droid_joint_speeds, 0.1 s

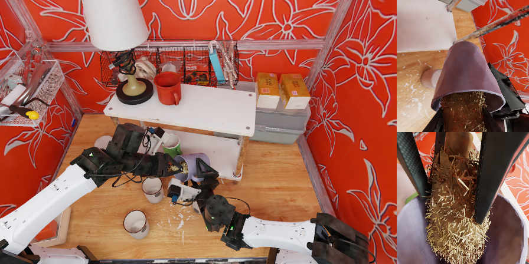R joints 65 72 28 47 44 -63, 255 -38 246, 94 35 4, 14 -46 88, 78. L joints -38 77 76 -43 29 -36, 239 18 274, 20 -78 -60, -34 -63 70, 41. Camera -126 -55 882, 64 0 -76, -1 -100 -1

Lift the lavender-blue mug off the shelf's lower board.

[0.03, 0.01, 0.01, 0.00, 0.03, 0.00, 0.28, -0.10, -0.04, -0.02, 0.05, -0.28, 0.90, 0.67]
